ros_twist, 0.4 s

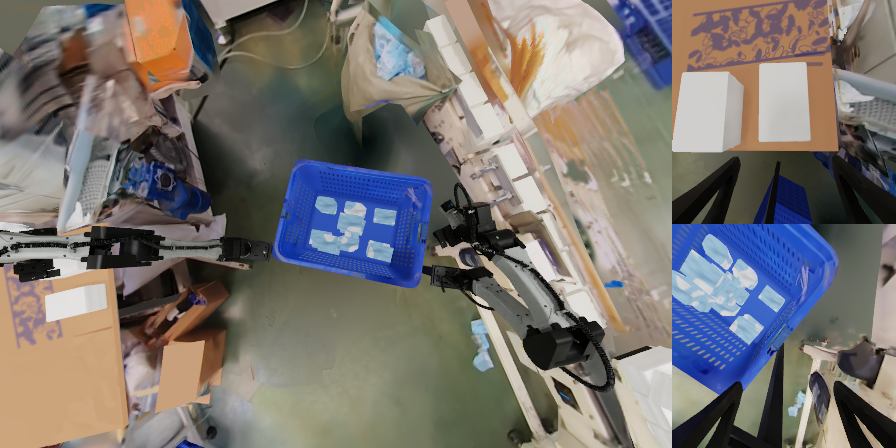R 181 -346 918, 22 16 -96, 59 -81 0, 93. L -85 874 1153, -21 51 -84, 93 37 0, 93. Camera 55 0 1753, 11 8 -99, 13 -99 -7

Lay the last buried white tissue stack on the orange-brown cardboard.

finished: true
